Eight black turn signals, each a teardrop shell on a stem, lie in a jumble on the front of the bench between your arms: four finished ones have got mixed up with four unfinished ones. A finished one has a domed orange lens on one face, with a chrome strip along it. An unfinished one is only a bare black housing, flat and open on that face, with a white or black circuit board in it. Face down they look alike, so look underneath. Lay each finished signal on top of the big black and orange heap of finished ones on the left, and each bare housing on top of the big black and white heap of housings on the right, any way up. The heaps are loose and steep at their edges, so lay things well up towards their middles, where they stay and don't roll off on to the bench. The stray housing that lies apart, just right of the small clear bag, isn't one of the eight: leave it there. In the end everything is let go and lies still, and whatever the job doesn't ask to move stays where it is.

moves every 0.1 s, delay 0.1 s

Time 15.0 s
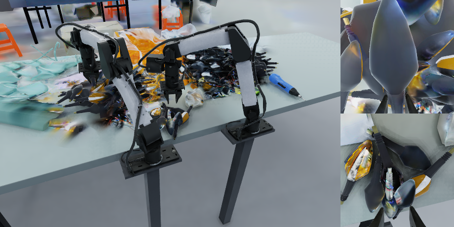C536 R503646468503599510599496511031 L409638499494598519595500530020

R490497499 L490495497501496503490
R490497499 L490495497501496503490
R490497499 L490495496500496502490
R491497499 L491495496500496502490
R490497499 L490495496501496503490
R490497499 L491495496501496502490
R490497499 L491495496500496502490
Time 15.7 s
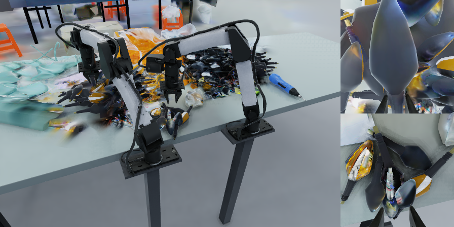C536 R502646468503599510599496511031 L409637499494598519595500530020

R490497499 L491495495500496502490
R490496499 L491495495500496502490
R493497498 L491495495500496502490
R496498499 L491495495500496502490
R497499499 L491495496500496502490
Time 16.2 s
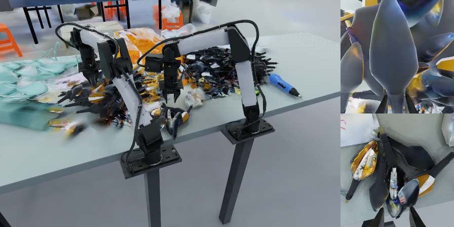C536 R501645468501599510599498511031 L409637499494598520595500530020

R497499500 L491495495500496502490
R497499500 L492496496500496502490
R497499500 L493496496500497502490
R497499500 L493497496500497502490
R497499500 L493497496500497502490
R498499500 L493497496500497502490
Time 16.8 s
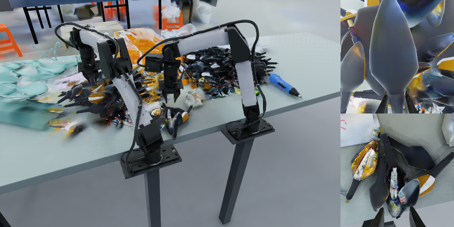C536 R500645468501599510599498511031 L408637499493598520595500531020

L493497496500497502490
L493497496500497502490
L494497497500497502490
L496497499
L498497500
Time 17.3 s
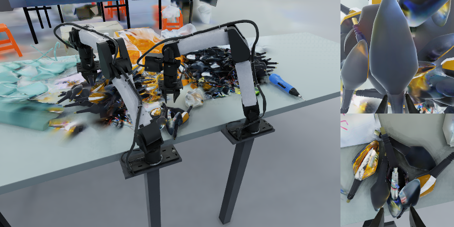C536 R500645468501599511599498511031 L407637498492598519595501533020

L499497501
L499500501
L499503501
L501505500
L503507497
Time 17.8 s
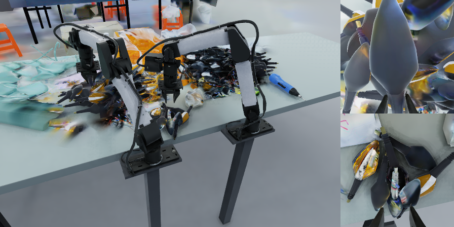C536 R500645468500599511599498511031 L406638499491598520594502533020

L503506497
L502504498
L502501498
L502500498
L503500498
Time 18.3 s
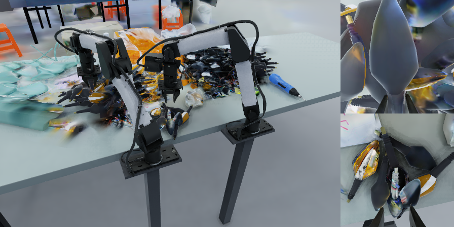C536 R500645468500599511599498511031 L406643499492598519594501533020

L503499497
L503500497
L504501497
L504504497
L504507497
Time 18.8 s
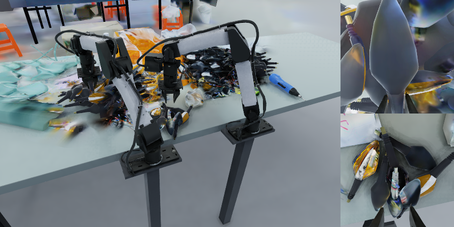C536 R500645468500599511599498511031 L406644499490598520594503534020

L505509496
L500500500500500500490
L500500500
hold
hold
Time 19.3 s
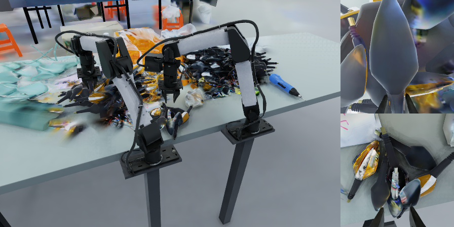C536 R500645468500599511599498511031 L405644499489597521594504534020

R500515498499502500500 L500500500500500500515
R500530497499503500500 L500500500500500500515
R507531496499503497500 L500500500500500500512
R514539495498503493500 L502500501
R512543497499504495500 L502500501
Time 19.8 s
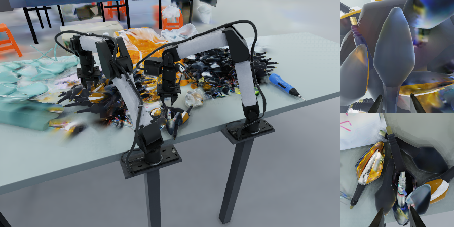C536 R497650468496599511600503509031 L405644499488597521594504534034

R512536497499503495500 L502500501
R516530497499502494500 L503487499
R512524498499501495500 L504474497501500500500
R512520498499500496500 L504461495503500502500
R513519498499500495500 L504455493504500503500
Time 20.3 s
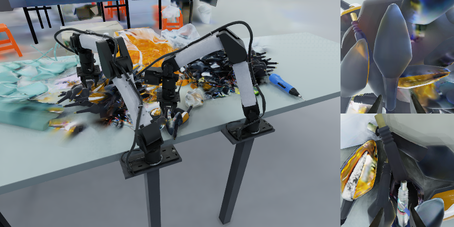C536 R497660467497599511600502506031 L406641497490598519594503534034

R513516498499500495500 L505452490504500503500
R512513498499500496500 L502455494505500504500
R512512498499500496500 L501457492506500505500
R512510498499500496500 L503463488505501504500
R512509498499500496500 L505466486504501503500
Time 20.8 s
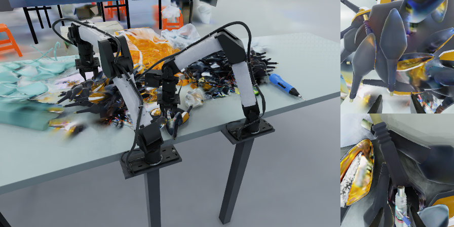C536 R497662467497599511600502506031 L407631495489597520594503535034

R512509498499500496500 L505468487504501503500
R512509498499500496500 L505471490504502503500
R512509498499500496500 L505475492504502503500
R512509498499500496500 L504477492504502503500
R509506499499500497500 L505478492503502502500
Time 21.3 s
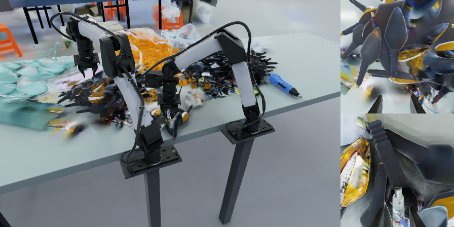C536 R499663467499599511600501506031 L408624491487597521593504536034

R502501500499500498470 L505482493502502501500
R498498500499500499470 L503486495502502501500
R496497501500500499483 L501485498503502502500
R495497501500500500483 L501486498503502502500
R495497501500500500483 L501486499503503502500
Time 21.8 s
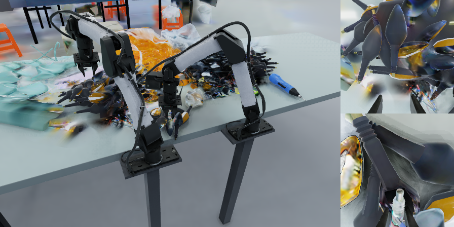C536 R500664467500599510600499506018 L409623490488597521593504536034

R496497501 L502487498503503502500
R496497501 L501487498503502502500
R496497501 L502487498503502502500
R496497501 L502487498503502502500
R496497501 L502487498503502502500
R496497501 L502487498503502502500
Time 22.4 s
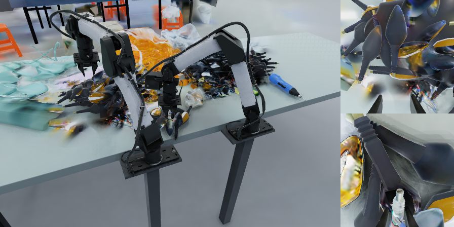C536 R499664467501599510600499506018 L409623490488597521593504536034

R496497501 L502487498503502502500
R497497501 L502489498503502502500
R497497501 L501493499
R497497501
R497497501 L501504501
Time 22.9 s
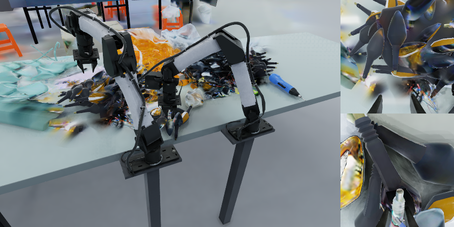C536 R499664467501599510600498506018 L409618489485596524594506535034

R497497501 L501505501
R497497501 L501505501
R498497501 L500505501
R498498501 L501505501
R499498501 L501505501
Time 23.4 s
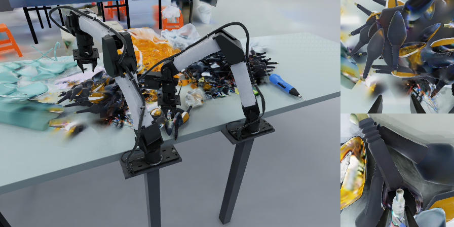C536 R499664467501599510600499506018 L409618489485596524594506535034

R499498501 L500505501
R499498501 L500505501
R499498501 L501505501
R499498501 L501505501
R499498501 L501505501
L501505501
L501505501
L500505501
L500505500
L500505500
R499486502 L500505500
R499472503 L500504500
